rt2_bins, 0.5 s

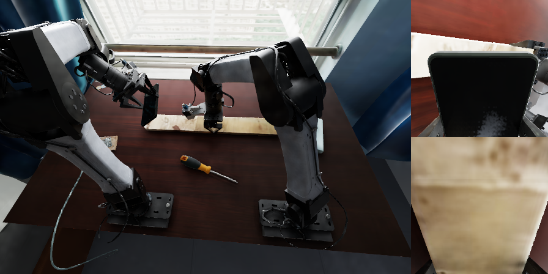R 322 17 23, 0 -2 -100, 100 0 0, 78. L 301 238 167, 9 -57 -82, 16 -80 58, 73. Camera -86 2 568, 53 7 -84, 7 -100 -4

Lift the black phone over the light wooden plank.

0 128 128 128 128 128 128 156 128 128 128 127 129 128 167
